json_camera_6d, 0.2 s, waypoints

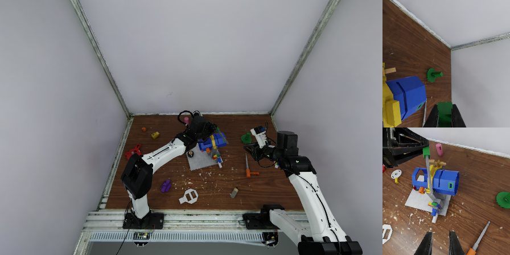R 276 94 748, -49 -13 86, 85 -27 45, 21. L 129 -4 852, 66 -27 71, 50 -54 -67, 16. Camera 910, -2 -64 -77
{"right": {"position": [0.276, 0.094, 0.748], "rotation": [-0.176, -0.954, -0.242, 0.853, -0.271, 0.445], "gripper": 0.021}, "left": {"position": [0.129, -0.004, 0.852], "rotation": [-0.562, -0.797, 0.220, 0.505, -0.541, -0.673], "gripper": 0.016}}

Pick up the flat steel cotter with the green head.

{"right": {"position": [0.277, 0.093, 0.748], "rotation": [-0.173, -0.955, -0.242, 0.851, -0.269, 0.451], "gripper": 0.021}, "left": {"position": [0.168, -0.015, 0.807], "rotation": [-0.505, -0.838, 0.206, 0.408, -0.442, -0.799], "gripper": 0.000}}
